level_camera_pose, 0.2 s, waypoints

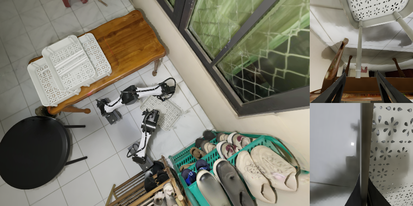R -35 1337 95, -6 99 14, 64 -7 76, 4. L -7 1069 344, -32 83 45, -81 1 -59, 64. Camera 1402, 0 98 19, 100 0 0
R491834274494599514564493576004 L498767336468583545419501441064

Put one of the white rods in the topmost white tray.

R491836273491599514563495577000 L494772343464582545422499438064
